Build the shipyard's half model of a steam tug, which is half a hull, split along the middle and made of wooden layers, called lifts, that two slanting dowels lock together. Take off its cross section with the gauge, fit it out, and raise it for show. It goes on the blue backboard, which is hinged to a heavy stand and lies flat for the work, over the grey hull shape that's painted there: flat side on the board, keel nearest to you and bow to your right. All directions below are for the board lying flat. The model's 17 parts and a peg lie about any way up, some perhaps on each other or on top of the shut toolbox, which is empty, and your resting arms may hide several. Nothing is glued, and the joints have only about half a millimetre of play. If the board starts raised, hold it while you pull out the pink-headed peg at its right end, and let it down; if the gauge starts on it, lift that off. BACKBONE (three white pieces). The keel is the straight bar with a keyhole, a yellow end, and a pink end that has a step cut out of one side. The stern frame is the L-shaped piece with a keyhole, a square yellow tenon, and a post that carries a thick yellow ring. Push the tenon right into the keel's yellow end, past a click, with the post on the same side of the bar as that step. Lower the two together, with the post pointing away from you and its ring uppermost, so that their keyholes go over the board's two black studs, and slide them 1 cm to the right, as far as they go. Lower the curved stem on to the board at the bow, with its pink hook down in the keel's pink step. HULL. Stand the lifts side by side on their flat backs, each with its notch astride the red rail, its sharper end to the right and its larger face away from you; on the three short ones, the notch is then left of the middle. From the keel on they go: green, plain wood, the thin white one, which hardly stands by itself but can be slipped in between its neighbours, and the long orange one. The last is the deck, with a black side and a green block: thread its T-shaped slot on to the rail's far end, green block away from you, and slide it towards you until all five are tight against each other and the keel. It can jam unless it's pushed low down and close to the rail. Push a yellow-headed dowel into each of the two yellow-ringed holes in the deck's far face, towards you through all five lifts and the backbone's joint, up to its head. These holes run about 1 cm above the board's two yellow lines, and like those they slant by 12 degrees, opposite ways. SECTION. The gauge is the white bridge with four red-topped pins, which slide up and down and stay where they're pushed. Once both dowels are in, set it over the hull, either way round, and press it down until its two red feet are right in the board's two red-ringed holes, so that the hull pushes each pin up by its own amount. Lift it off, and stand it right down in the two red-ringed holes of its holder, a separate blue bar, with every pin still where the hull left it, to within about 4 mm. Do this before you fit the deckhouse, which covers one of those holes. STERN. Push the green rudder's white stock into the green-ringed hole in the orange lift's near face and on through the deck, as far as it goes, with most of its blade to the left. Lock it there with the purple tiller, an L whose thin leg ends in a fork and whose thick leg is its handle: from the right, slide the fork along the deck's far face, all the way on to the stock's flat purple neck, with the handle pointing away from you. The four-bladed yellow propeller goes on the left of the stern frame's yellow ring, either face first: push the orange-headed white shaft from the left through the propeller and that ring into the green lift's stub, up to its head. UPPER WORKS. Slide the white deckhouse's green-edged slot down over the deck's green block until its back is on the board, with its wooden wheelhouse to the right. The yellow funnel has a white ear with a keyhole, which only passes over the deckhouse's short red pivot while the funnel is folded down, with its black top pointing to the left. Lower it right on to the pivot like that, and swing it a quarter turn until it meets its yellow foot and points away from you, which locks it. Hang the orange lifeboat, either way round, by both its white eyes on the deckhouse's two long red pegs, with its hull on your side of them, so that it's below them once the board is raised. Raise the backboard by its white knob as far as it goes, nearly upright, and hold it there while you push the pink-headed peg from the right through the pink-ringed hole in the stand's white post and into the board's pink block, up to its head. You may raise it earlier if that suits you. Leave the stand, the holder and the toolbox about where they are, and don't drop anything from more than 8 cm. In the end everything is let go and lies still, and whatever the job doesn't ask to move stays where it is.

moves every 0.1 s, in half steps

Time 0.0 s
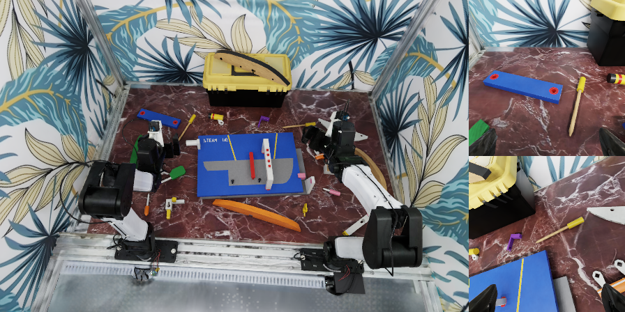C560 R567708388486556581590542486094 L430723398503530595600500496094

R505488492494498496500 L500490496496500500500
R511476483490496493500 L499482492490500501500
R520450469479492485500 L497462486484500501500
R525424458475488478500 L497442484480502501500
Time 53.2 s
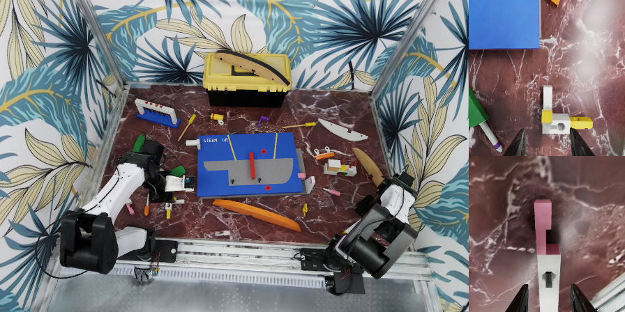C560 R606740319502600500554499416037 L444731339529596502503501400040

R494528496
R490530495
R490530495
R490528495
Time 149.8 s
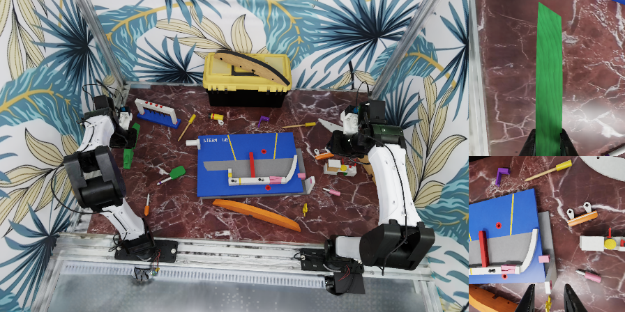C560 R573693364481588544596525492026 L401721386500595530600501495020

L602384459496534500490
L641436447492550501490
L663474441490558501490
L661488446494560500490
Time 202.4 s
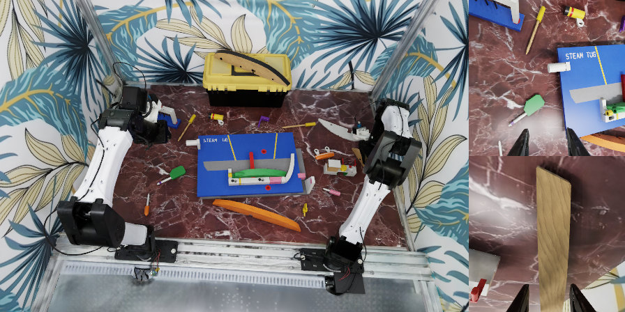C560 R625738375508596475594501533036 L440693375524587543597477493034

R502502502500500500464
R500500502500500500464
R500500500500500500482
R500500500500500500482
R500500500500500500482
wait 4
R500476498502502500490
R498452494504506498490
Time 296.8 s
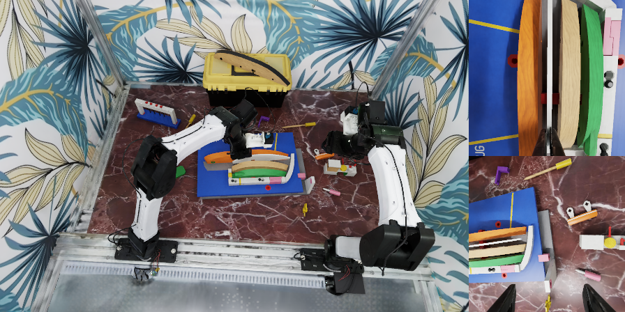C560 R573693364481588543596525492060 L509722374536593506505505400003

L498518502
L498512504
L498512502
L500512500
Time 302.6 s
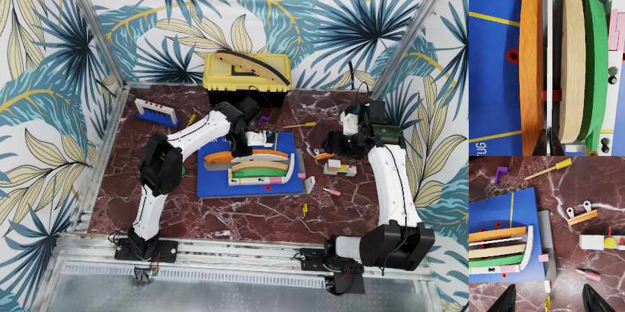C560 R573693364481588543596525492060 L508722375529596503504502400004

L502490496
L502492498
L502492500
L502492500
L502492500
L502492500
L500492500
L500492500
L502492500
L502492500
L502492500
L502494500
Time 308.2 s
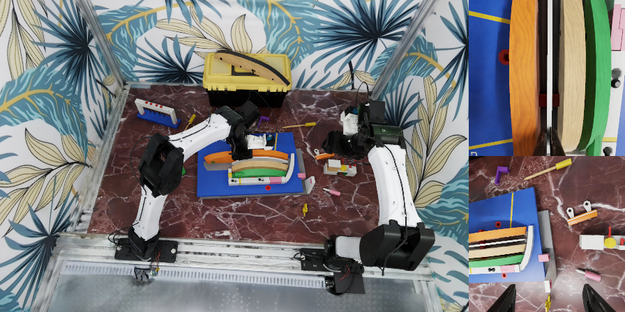C560 R573693364481588543596525492060 L509726374530595502504501400004

L500508502
L500508502
L500508502
L500508502
L500508502
L498508502
R500500500500500500478 L500508502500502502514
R500500500500500500478 L498508502500502502507
R500500500500500500488 L498506500
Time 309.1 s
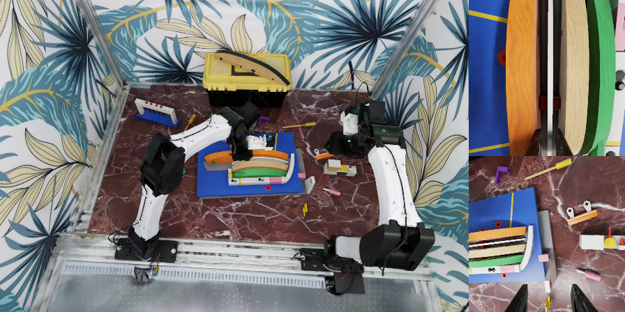C560 R573693364481588543596525492038 L509727374530595502504501400012

hold
L498492502
L498492502
L498492502
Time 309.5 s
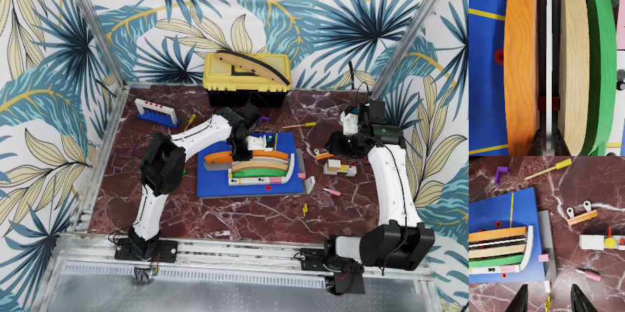C560 R573693364481588543596525492038 L509728374530596502504500400011

L498492502
L498492502
R489486523508492501500 L482468501502492498500
R481470547516484503500 L464446500502484496500
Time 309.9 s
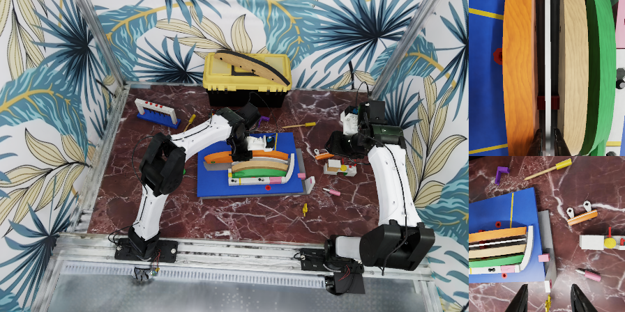C560 R573693364480588544596525492038 L508727374529596501504500400011

R462454591533472508500 L426430501499460490500
R448444626545460509500 L394418501499438484500
R431454647553450513500 L370420504497420480500
R426464659559446512500 L376424510499412478500
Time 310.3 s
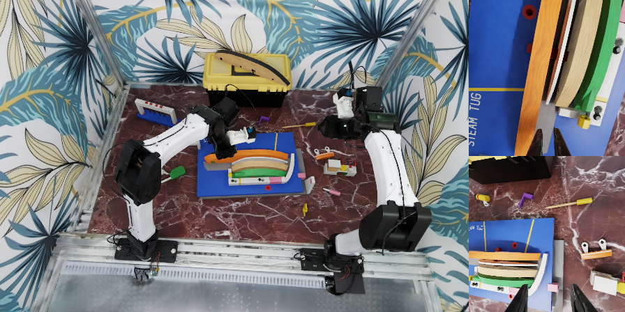C560 R567689382469579553595530512038 L491717373532594509531499405011

R422472661563444514500 L384432509498412476500
R420468663569442514500 L388440507496412474500
R419460666573440513500 L384442507496410474500
R417452666575440515500 L384440507496410474500
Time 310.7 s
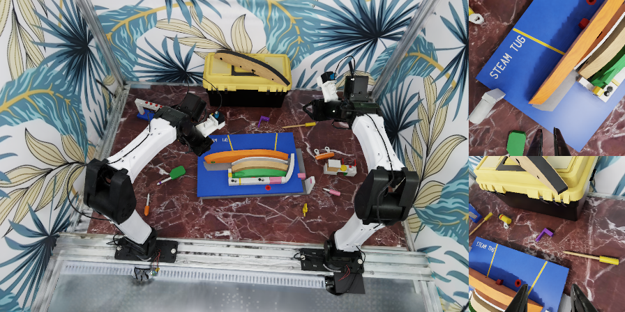C560 R557691406449561561586530542038 L471708374533591524568495427011

R416452662575440515500 L384440505496410474500
R416454656575440515500 L384442500494412474500
R423472635569444514500 L389452493492420476500
R427488615563448512500 L401460488492426476500
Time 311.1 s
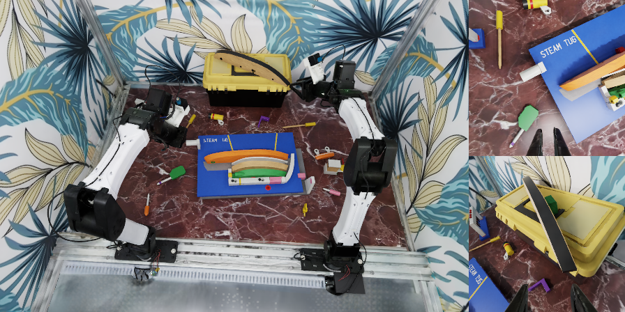C560 R548690431430538561570519569038 L452698376528588538592487462011

R439502584551456509500 L421470487493440478500
R448506565545464507500 L437476488493450482500
R461500541534472506500 L457482489493464484500
R468494526526478504500 L473484492495472488500
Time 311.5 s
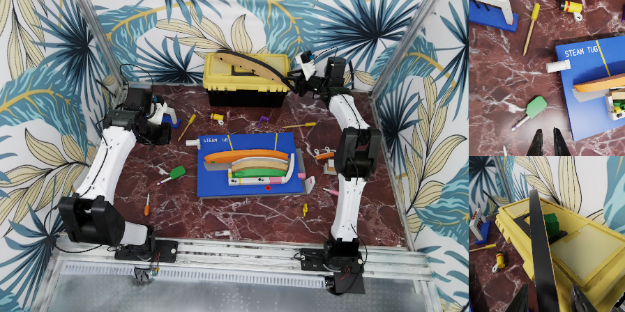C560 R542694443421526555559509580038 L441696375523588541597481486011

R475490512518484503500 L488482495499482490500
R480490503514490501500 L496480496503490492500
R484496499510492499500 L496480498506492494500
R484502499506494500500 L496478500506494494500
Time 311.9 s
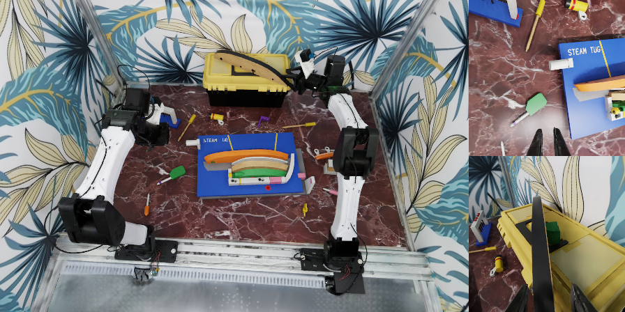C560 R541692444419522554556505582038 L440696374523589540597479490011

R486504499504494500500 L498480500506494494500
R486504499504494500500 L498480500506494496500
R488504499504494500500 L498482500506496496500
R492504501 L500486502506498498500
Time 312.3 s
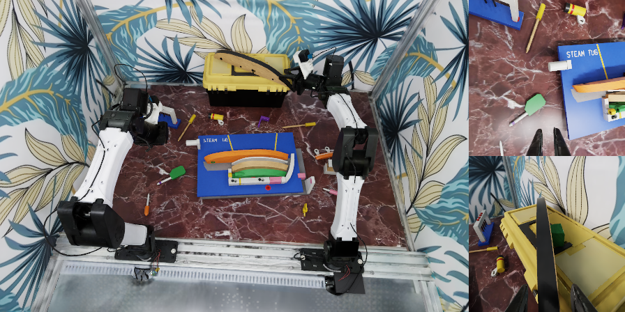C560 R540692443418521552554504584038 L440694374524587542597478491011

R498506502 L500494502
hold
hold
hold
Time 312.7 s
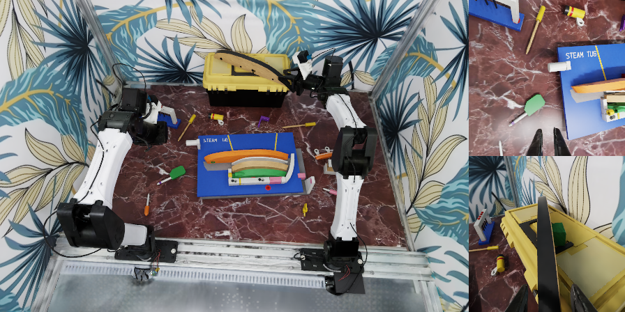C560 R539693443417521552554503584038 L440694374524587543597477492011

hold
hold
hold
hold
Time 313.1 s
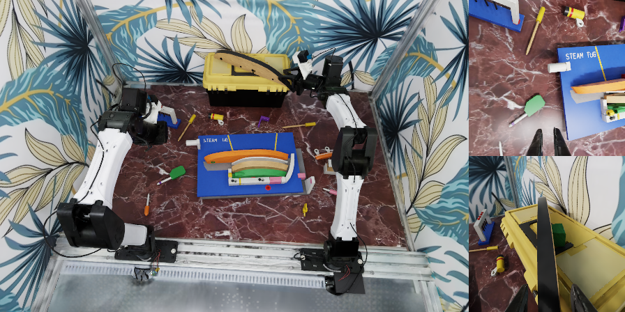C560 R539693444417521552554503584038 L440693374524587544597477492011

hold
hold
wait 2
R492498505
R483498509500502498500
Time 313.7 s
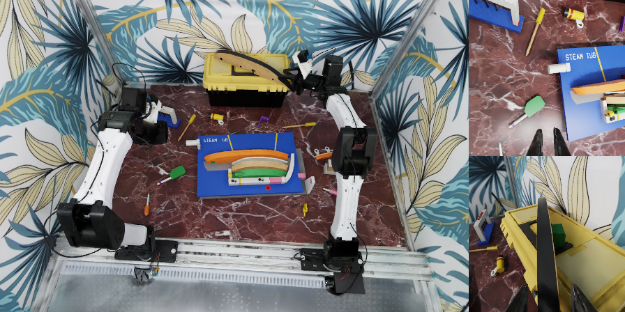C560 R539692444417521552554502584038 L440693375524587544597477492011

R473498514
R465502514498502496500
R465508514496504494500
R469514514494504494500
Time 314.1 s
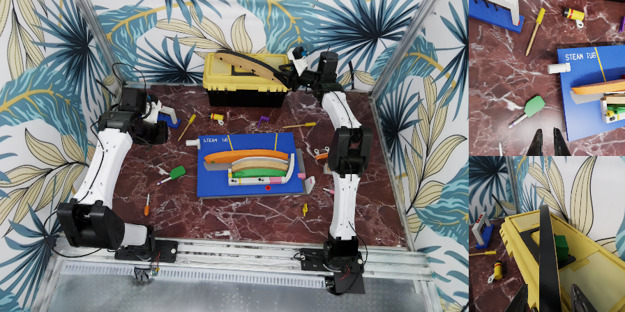C560 R534690446417520552553500585038 L440693375524587544597477492011

R475518514494506494500
R479518515494506496500
R487520511494506496500
R487518511494504496500
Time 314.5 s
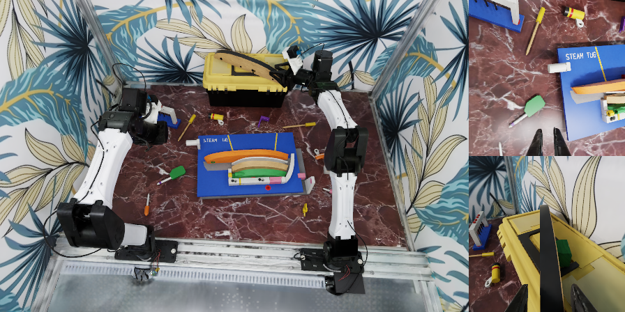C560 R531691448417521552553499585038 L440694374524587544597477492011

R487516511494504498500
R487514511494504498500
R485516511494504498500
R483516511494504498500
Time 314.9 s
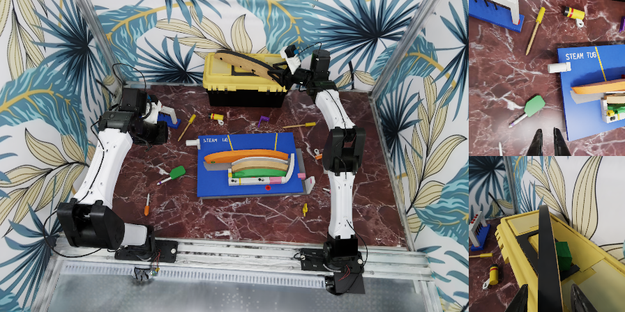C560 R529691449417521552553498585038 L440694374524587544597477492011

R483516511494504498500
R488516507494504498500
R492514505492504499500
R496514502492504499500
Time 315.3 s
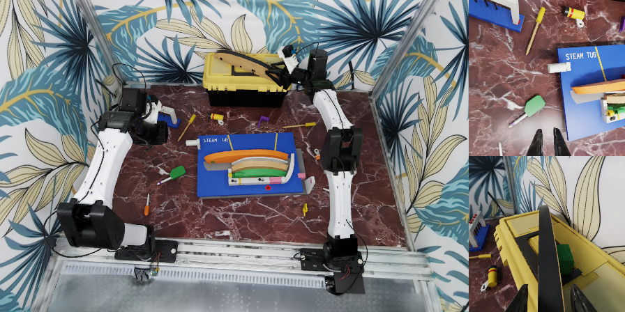C560 R528692450417521552553498585038 L440694374524587544597477492011

R498512502494504498500
R498514502494504498500
R498514502494504498500
R498512502494504500500
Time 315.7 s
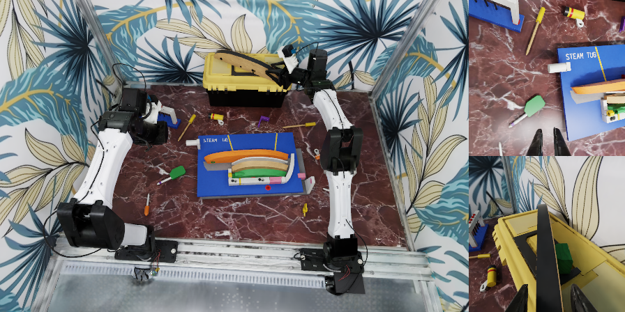C560 R528692450418522553554499584038 L440694374524587544597477492011

R496510500
R498508500
R500508500
R502506500
